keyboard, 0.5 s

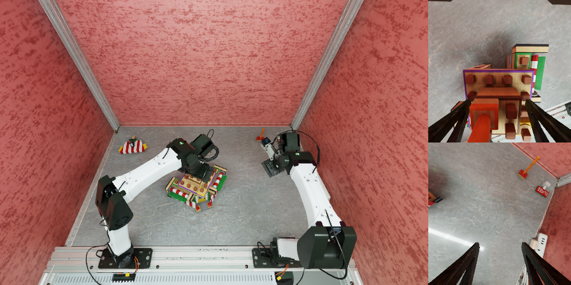R 265 700 452, -2 87 50, 87 -24 44, 69. L -59 720 416, 11 96 24, 90 0 -43, 89. Camera 893, 1 77 63, 100 -1 0

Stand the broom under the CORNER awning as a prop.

R> d2 f13 w60 i7 e6 j3 x10 L> a20 r53 s5 i2 q2 l3
